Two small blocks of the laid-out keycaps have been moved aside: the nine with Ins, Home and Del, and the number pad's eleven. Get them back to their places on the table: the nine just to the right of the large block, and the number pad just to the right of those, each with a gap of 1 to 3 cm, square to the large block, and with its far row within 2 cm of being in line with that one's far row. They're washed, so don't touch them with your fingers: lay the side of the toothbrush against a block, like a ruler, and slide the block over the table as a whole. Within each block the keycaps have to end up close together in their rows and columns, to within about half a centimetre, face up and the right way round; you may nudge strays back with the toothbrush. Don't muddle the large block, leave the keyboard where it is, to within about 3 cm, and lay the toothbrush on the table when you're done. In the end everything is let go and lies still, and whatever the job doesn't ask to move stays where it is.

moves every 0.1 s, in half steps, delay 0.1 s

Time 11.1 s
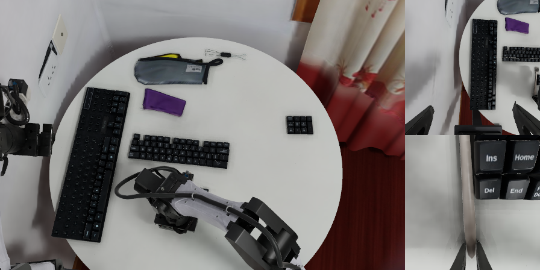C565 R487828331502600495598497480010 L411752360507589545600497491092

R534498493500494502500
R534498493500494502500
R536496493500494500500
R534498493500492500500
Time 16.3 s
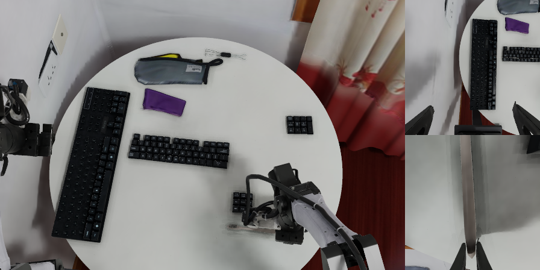C565 R555825326505600496514503599010 L411752360507589545600497491092

R496494520
R497494514
R499498508
hold
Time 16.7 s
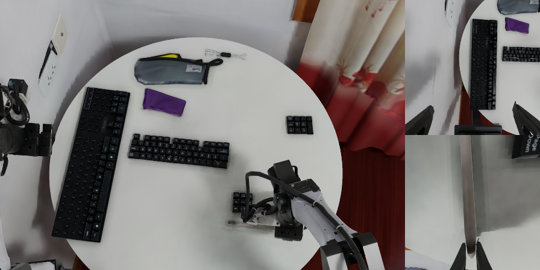C565 R555824329505600498514501599010 L411752360507589545600497491092

hold
hold
hold
R501506508
R503512518
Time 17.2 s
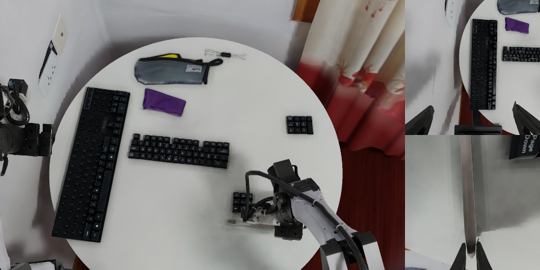C565 R555824329505600498514501599010 L411752360507589545600497491092

R504516526
R506516528
R504510528
R504504526
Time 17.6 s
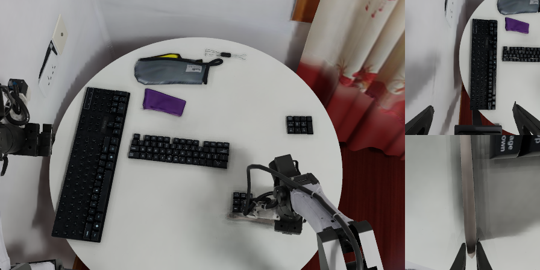C565 R555827333504600498515501599010 L411752360507589545600497491092

R502500528500496498500
R504500530
R505502532
R506502530
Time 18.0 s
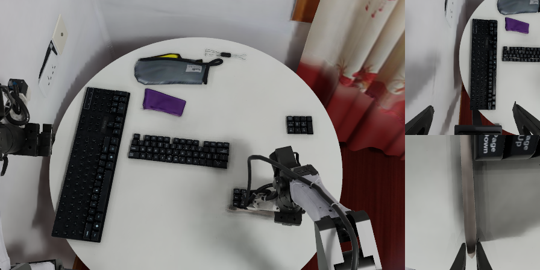C565 R556827339505600499514501599010 L411752360507589545600497491092

R504502530
R504500530
R504500530
R506502528
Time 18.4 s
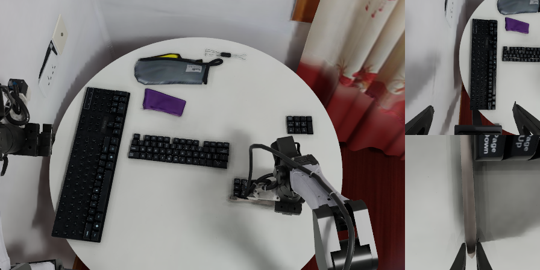C565 R556827346505600500514499599010 L411752360507589545600497491092

R506502526
R506502524
R506502526
R504502528
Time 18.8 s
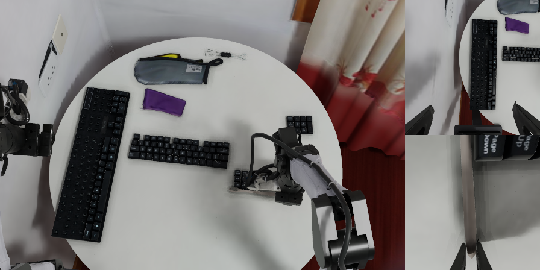C565 R557827352505600500514499599010 L411752360507589545600497491092

R504502526
R504502526
R506502526
R506504526
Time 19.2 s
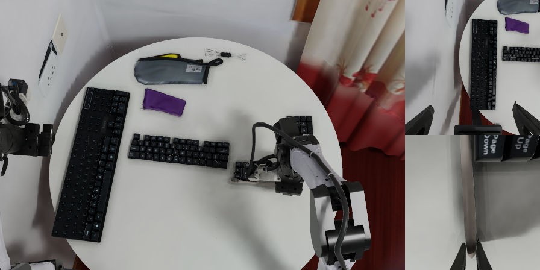C565 R558827359505600500514499599010 L411752360507589545600497491092

R506504526
R504504526
R504504526
R504504526
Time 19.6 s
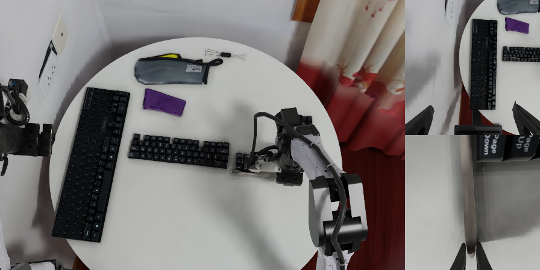C565 R558827365505600500514499599010 L411752360507589545600497491092

R504502524
R504502522496496500500
R503502512
R502504500
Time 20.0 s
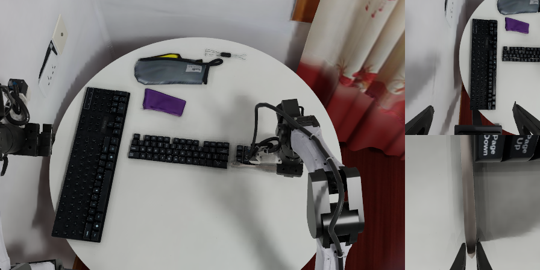C565 R559827370505600500514499599010 L411752360507589545600497491092

R498480478496498504500
R497456464497498508500
R499440464499506508500
R502430472501512508500
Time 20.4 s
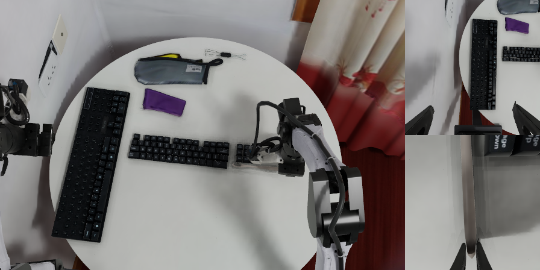C565 R560825369505600499513501599010 L411752360507589545600497491092

R517436491501540508500
R533440513502564506500
R547438534506586505500
R549446540504596504500
